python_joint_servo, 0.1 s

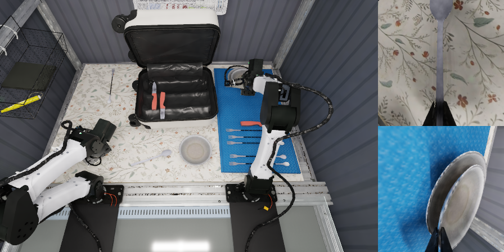R joints -4 119 79 -11 1 -91, 528 -351 56, 64 -7 -76, 76 -6 64, 4. L joints -20 54 26 -54 -29 -61, 157 336 52, 28 43 -86, 70 -70 -12, 9. Camera -179 -47 827, 52 -1 -86, -1 -100 1
right.servo_j([-0.074, 2.070, 1.386, -0.191, 0.026, -1.580])
right.gripper.move(0.004)
left.servo_j([-0.345, 0.944, 0.449, -0.948, -0.515, -1.061])
left.gripper.move(0.009)

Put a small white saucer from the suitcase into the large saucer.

right.servo_j([-0.078, 2.092, 1.387, -0.146, -0.045, -1.582])
right.gripper.move(0.000)
left.gripper.move(0.000)
